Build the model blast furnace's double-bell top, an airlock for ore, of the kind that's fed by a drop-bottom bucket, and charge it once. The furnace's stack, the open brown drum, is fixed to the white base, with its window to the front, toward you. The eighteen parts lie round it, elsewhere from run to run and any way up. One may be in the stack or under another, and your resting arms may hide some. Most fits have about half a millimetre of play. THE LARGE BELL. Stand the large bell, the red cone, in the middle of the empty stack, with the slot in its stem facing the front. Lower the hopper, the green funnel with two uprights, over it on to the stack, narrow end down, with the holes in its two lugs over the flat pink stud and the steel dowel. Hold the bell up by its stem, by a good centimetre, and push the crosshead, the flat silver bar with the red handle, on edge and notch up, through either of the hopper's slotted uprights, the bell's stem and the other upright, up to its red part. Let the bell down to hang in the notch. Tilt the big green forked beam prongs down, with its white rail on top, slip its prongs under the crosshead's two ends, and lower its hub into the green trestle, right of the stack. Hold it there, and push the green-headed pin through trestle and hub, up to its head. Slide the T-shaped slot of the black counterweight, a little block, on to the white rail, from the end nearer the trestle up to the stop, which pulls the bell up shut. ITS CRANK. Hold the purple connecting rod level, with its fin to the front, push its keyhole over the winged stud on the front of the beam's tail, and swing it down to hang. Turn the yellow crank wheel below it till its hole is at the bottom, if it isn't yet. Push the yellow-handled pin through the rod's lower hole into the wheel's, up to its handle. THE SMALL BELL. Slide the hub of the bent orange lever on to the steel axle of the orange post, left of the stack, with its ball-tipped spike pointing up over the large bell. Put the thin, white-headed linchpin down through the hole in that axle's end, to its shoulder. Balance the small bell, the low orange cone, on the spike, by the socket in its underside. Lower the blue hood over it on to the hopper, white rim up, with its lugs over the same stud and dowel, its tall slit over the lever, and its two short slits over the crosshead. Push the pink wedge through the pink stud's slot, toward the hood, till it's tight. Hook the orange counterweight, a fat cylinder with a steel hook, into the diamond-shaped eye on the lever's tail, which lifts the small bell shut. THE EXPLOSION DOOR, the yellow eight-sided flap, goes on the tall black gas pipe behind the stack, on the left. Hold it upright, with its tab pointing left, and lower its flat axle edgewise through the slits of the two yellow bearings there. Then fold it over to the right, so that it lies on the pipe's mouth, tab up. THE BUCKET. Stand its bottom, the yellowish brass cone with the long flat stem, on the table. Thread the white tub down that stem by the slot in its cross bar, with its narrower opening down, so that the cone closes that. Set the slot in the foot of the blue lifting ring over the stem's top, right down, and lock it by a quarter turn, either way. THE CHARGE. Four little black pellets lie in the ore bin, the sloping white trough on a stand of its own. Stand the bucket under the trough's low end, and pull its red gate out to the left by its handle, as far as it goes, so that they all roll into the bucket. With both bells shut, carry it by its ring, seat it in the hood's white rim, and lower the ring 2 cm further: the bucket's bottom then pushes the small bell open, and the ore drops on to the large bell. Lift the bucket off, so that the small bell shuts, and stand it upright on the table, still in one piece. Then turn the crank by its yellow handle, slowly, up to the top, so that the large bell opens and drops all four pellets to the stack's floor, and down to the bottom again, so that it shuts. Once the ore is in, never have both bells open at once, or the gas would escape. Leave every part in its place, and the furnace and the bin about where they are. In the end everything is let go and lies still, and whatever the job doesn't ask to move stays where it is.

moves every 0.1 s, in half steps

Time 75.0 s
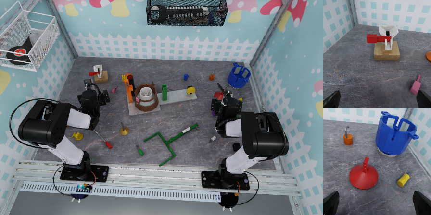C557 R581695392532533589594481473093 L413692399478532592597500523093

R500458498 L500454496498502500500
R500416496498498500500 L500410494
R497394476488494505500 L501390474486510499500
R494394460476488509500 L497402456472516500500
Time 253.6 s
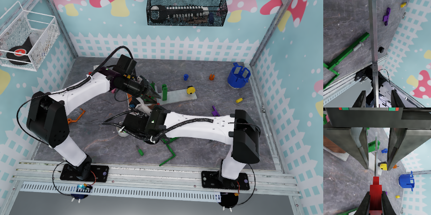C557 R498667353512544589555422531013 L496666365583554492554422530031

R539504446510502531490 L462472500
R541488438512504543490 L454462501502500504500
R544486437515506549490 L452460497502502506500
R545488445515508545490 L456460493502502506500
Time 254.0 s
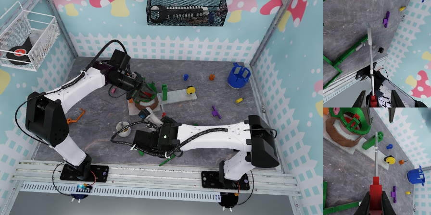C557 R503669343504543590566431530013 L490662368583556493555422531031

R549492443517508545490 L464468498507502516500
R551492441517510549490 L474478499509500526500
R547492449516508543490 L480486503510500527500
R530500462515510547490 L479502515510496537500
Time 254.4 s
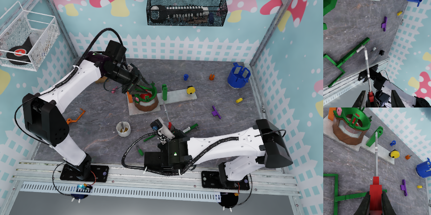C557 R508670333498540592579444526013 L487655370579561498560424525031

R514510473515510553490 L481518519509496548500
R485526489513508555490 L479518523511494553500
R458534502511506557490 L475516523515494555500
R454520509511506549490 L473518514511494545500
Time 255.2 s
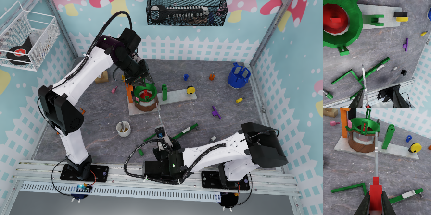C557 R499681333487533594595478520013 L487655379550586512584448518038

R441520515510502539490 L464560528518490561500
R447512513508502538490 L464564532520490561500
R457506512508502532490 L462564538522490561500
R465504512508502528490 L462560542524490561500
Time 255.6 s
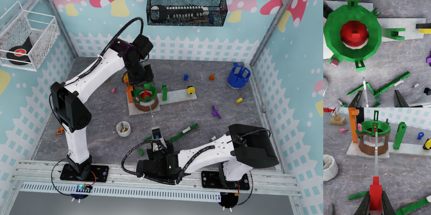C557 R491685334482530594598493521013 L485664383527594520594470516038

R476500509507504520490 L464558544523490559500
R484498509507504516490 L464556544525490555500
R492494506507504512490 L468538536520490543500
R496492506506504508490 L470534532518492533500
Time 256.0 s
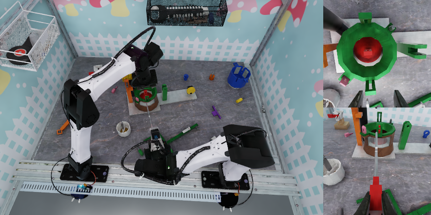C557 R488685334480528594598499521013 L483672388507596528598488515038

R502494506506504504490 L471534526514492527500
R504494506506504502490 L473538522509492526500
R504494506506504502490 L477540515507494524500
R504496506506504502490 L479538511503494520500
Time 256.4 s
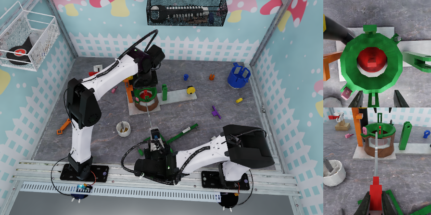C557 R488685334480527594598500521013 L482675391501595533598493516038

R504496506506504502490 L478534507503496516500
R506496506506504500490 L480532507503496514500
R506496506506504500490 L478532507503496514500
R506498506504504500490 L478526507503496514500
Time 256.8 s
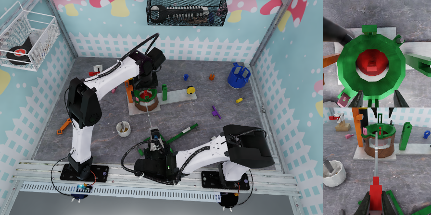C557 R487684334480527594598500521013 L482678392500594533598494516038

R506498506 L478524507501496514500
R506498506 L478526505501496514500
R506498506 L476524503501496514500
R506498506 L476522501501496514500
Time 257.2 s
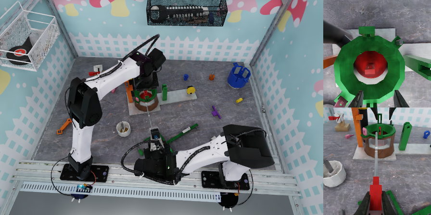C557 R488684335480527594598500520014 L483679393500594534598494516038

R506498504 L476518499501496514500
R504498502 L478516499501498514500
L476514497499498514500
L476514497499496514500
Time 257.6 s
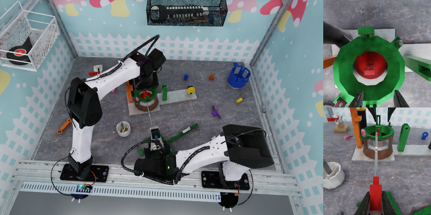C557 R488684335481526595598500519014 L483680393500594534598494516038

L476514497499496514500
L476514497499498514500
L476514497499498514500
L476514497499498514500
L476514497499498514500
L476514497499498514500
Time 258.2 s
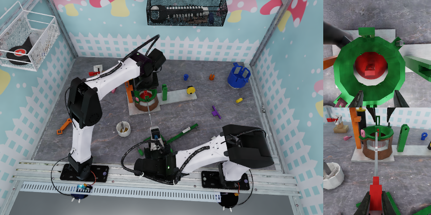C557 R488684335482525595598499519014 L482680393500594534598494517038

L478514497499498514500
L482512497499498510500
L488508497498498508500
L492506496
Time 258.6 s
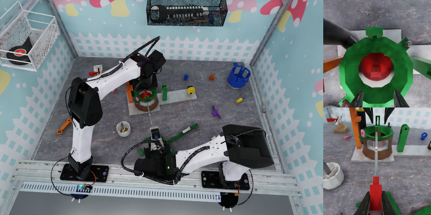C557 R488684335482525595598499519014 L481681393496594534599498517038

L494504498
L496504498
L496502498
L496502498
L496500498
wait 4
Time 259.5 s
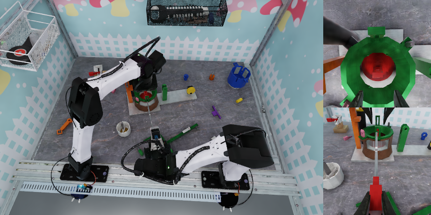C557 R488684335482525595598500519014 L480681393494594534599500517038

hold
hold
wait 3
L500516508500500498500
L501528516500500496500
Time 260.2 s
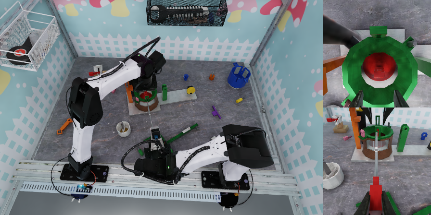C557 R488684335482525595598500519014 L480682393494594534598501517038

L501534520
L501536520
L505530516
L505526512
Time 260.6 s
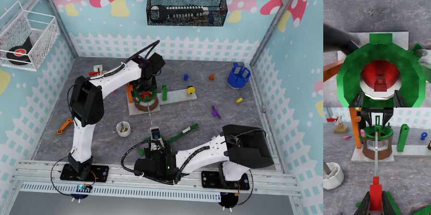C557 R488684335482525595598500519014 L479687395493594533598501518038

L506518508
L504518508
L505520510
L502524508
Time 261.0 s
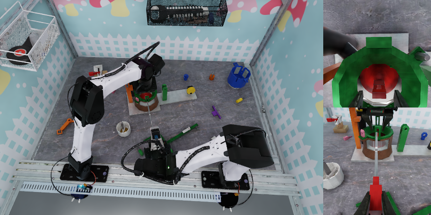C557 R488684335482525595598500519014 L479689396493594534598500518038

L502524508
L504518506
L506512504
L506508502
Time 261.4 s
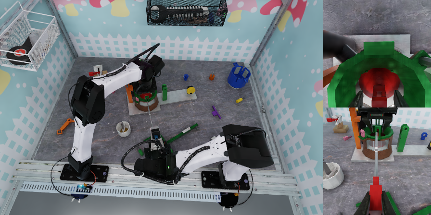C557 R488684335482525595598500519013 L479691397493594534598501518038

L504506502
L504506500
L504506500
L504506500
L504506500
L504506500
L504508500
L504506500
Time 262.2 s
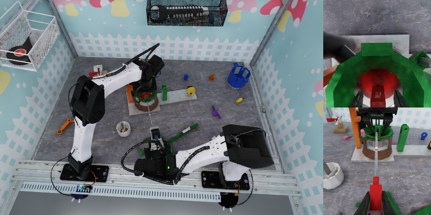C557 R488684335482525595598500519013 L479691397494594534598500518038

L502506500
hold
hold
hold
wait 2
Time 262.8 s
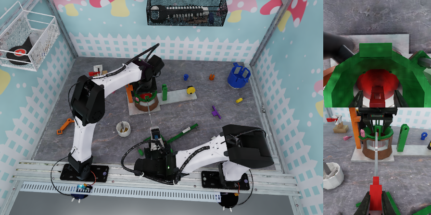C557 R488684335482525595598500519013 L479691397495594534598499518038

hold
hold
hold
L500500500500498500462
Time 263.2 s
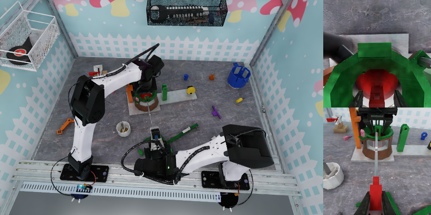C557 R488684335482525595598500519013 L479692397495594534598499518028

L500500500500498500462
L500500500500498500482
L500498500500498500485
L500498500500498500484
L500498500500500500484
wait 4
L500490498
L504472496
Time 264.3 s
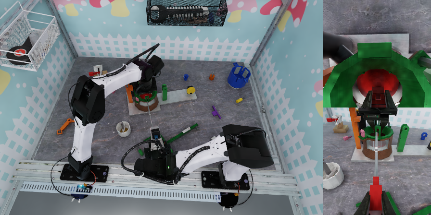C557 R488684335482525595598500519013 L479692397495594533598499518016

L504464496
L506464498
L506472500
L504480498
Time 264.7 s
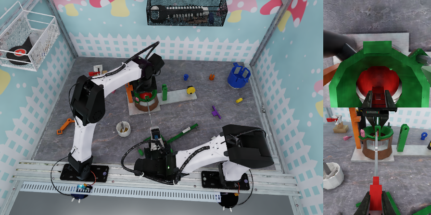C557 R488684335482525595598500519013 L479689396494595532598500518016

L506482500
L506482502
L506482504
L506484506504498496490
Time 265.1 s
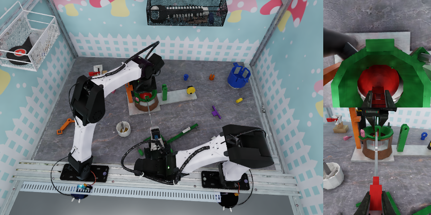C557 R488684335482525595598500519013 L479689396494595532598501518016

L506484506506498496490
L506484506506500496490
L506484504
L506484504
L506484504
L506484504
L506484504
L504486504
L504486504
L504486504
L504486502
L504486502
L504486502
L502486502
L502486502
L502486502502500498490
L502486502
L504486500
L504486502
L504486502
L504486502
L504486502
L504486502
L504486502
L504486502
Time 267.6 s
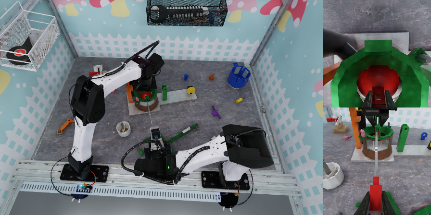C557 R488684335482525595598500519013 L479689396494595532598500518016

L502488502
L502492502
L500492500
L500492500
L500494500
L500494500
L500494500
L500492500
L502494500
L502494500
L500494500
L500494500
L500494500
L500494500
L500494500
L500494500
L500494500
L500494500
L502492502
L502490502504498500490
L502490502
L502490502
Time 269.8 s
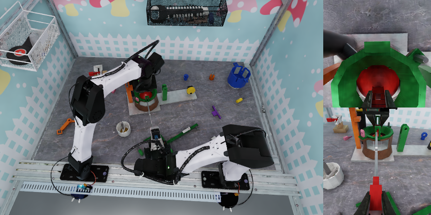C557 R488684335482525595598500519013 L479688397495595532598499518016

L500492500
L500494500502500500490
L500494500
L500494500
L500494500
L500496500
L500496500
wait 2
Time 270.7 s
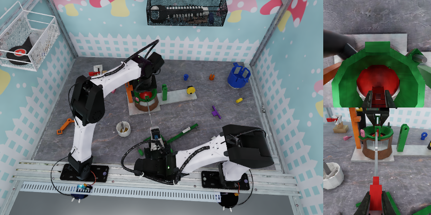C557 R488684335482525595598500519013 L479688397495594533598499518016

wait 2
R500506506
R501510512
R501512514
R497514516496500500490
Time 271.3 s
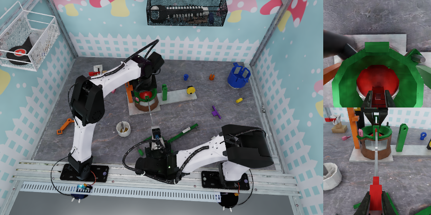C557 R489685337482525595598499518013 L479687397495594533598499518016

R493514516
R493514514494498502490
R495514510
R494510506
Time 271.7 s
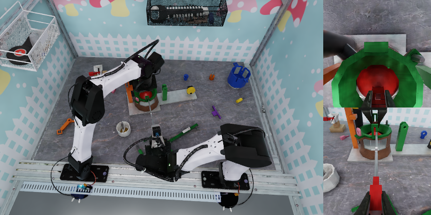C557 R489686339483526595598500518013 L479687397495594533598499518016

R492508502
R494506502
R496506502
R496506502
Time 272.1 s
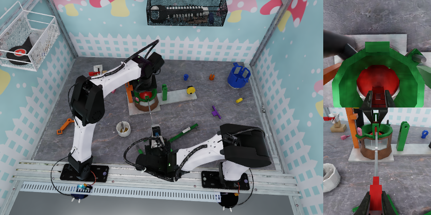C557 R489687339482526595598501518013 L479688397495594533598499518016

R496506502
R496506502
R498506502
R496506502
R498506502
R498504502
R498504500
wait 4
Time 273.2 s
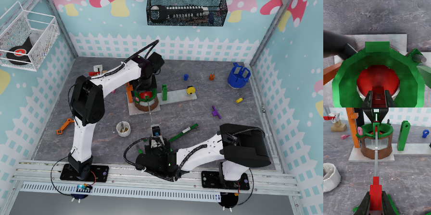C557 R488687339482527595598501519013 L479688397495594533598499518016

hold
hold
hold
hold
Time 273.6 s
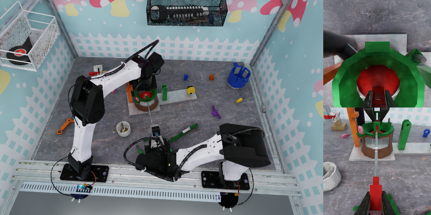C557 R488687339481527594598501519013 L479688397495594533598499518016

hold
R500500508
R499500514
R497500518
R495498518502500500490
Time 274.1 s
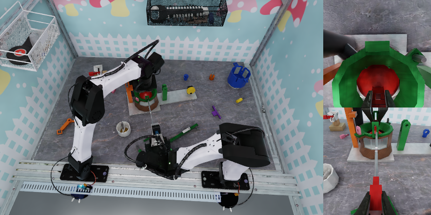C557 R488688341482527595598500519013 L479688397495594533598499518016

R493498512
R495496514
R497496514
R499496512
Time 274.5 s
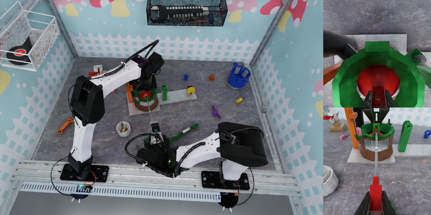C557 R488688343482527595598501519013 L479688397495594533598499518016

R498498508
R500498504
hold
hold
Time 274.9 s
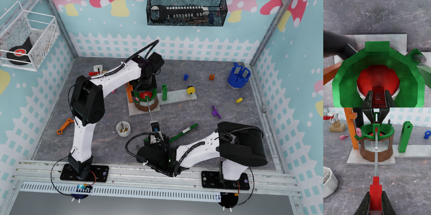C557 R488688343482527595598500519013 L479688397495594533598499518016

hold
R497498512
R495498522
R493498526
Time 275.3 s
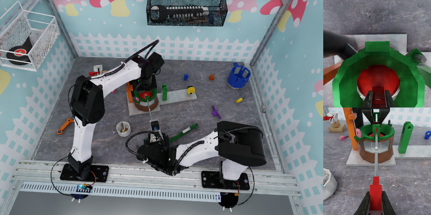C557 R487688345482527595598500519013 L479688397495594533598499518016

R493498526
R495496522
R497496514
R497496514
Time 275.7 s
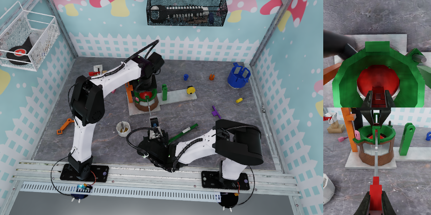C557 R487688348482527595598500519013 L479688397495594533598499518016

R495496514
R495496518
R495496516500500502490
R495494512
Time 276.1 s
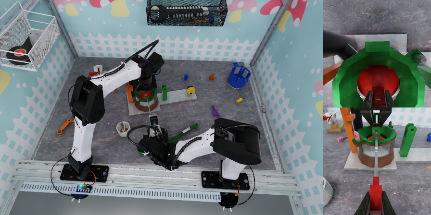C557 R486688351481527594598500519013 L479688397495594533598499518016

R496494506
R496494504
R496494502
R496494502
R496494502
R496494502
R496494502
R496494502
R498494502
R498494502
R498494502
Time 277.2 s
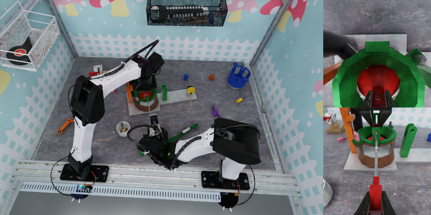C557 R486688351481527594598500519014 L479688397495594533598499518016

R498494502
R496494508
R495494514
R493494518
R495496516
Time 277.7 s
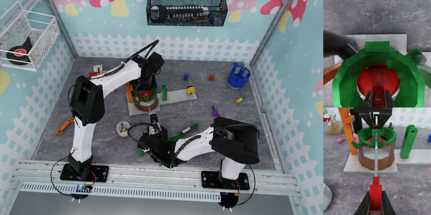C557 R486688353481527594598501519014 L479688397495594533598499518016

R497496510
R498496504
R498496502
R498496500
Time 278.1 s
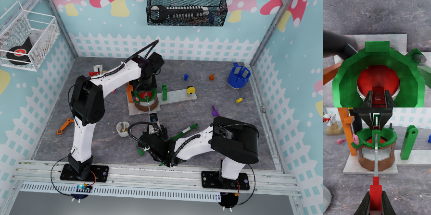C557 R486688354481527594598501519014 L479688397495594533598499518016

R498496500
R498496500
R498496500
hold
R498496502
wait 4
R498500506
R497500512
R495500516
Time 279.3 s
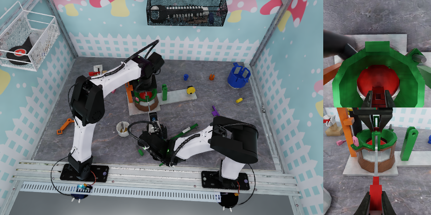C557 R485687355482527595598501519014 L479688397495594533598499518016

R495500518
R497500512
R497500514
R497502516
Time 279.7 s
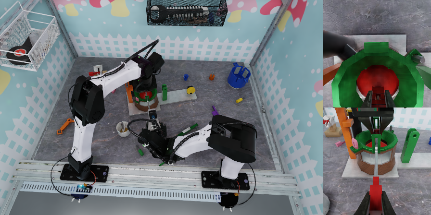C557 R485687357482527595598501519014 L479687397495594533598499518016

R497502514
R498502508
hold
hold
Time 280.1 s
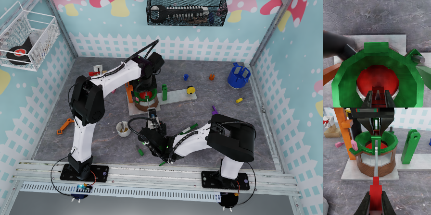C557 R484687359482527595598501519014 L479687397495594533598499518016

hold
hold
hold
R497502512
R495502526
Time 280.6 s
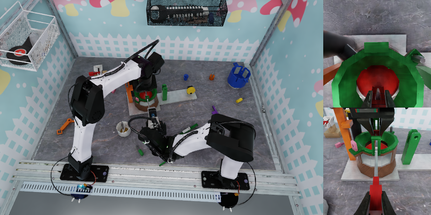C557 R484687360482527595598501519014 L479687397495594533598499518016

R492500537
R490500541
R492500539
R492500535
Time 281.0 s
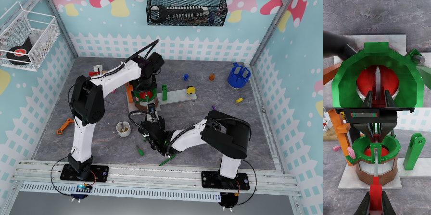C557 R483687366482527595598502519014 L479687397495594533598499518016

R493500526
R495500522
R495500518
R497500516
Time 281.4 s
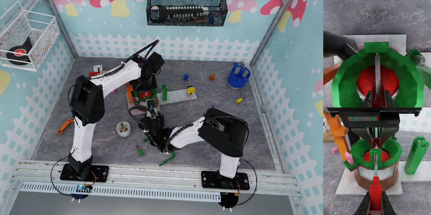C557 R482687370481527595598501519014 L479687397495594533598499518016

R497500516
R497502516
R495502516
R497502512
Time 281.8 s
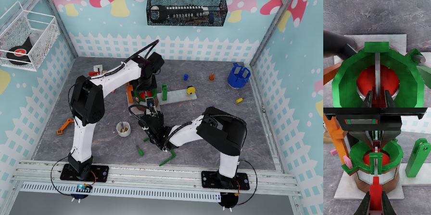C557 R482687372481527595598501519014 L479687397495594533598499518016

R498500506
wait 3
R498500504
R498500508
R497502514
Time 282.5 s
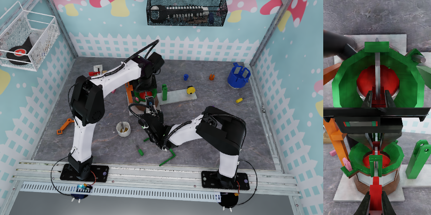C557 R481687373481527595598501519014 L479687397495594533598499518016

R497502516
R497502512
R497502512
R497502514
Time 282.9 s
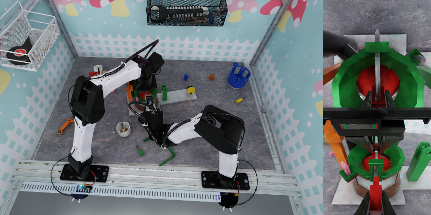C557 R481687375481527595598501519014 L479688397495594533598499518016

R497502512
R498502508
hold
hold
R500502504
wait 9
R500506502 L500502500
R500512500 L500508502
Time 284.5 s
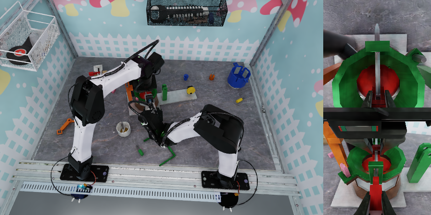C557 R481688376481527595598501519013 L479688397495594533598499518016

R500510500 L500512502
R500510500 L500514502
R500508500 L500512502
R500508502 L502510502
